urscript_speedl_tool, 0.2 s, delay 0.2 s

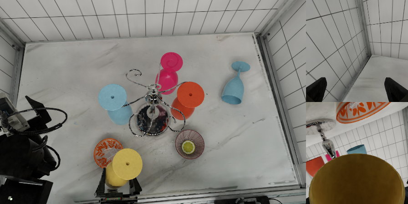R -93 640 -10, -8 21 98, -95 -33 0, 80. L -350 477 140, -65 13 75, 75 27 60, 92. Camera 802, 2 95 32, 100 -2 0

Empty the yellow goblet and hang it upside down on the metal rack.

speedl(in_tool([-0.024, -0.200, 0.140, 0.39, -0.06, -0.31]), a=5) # right
rq_move(51) # right
speedl(in_tool([0.000, 0.000, 0.000, 0.00, 0.00, 0.00]), a=5) # left
rq_move(0) # left
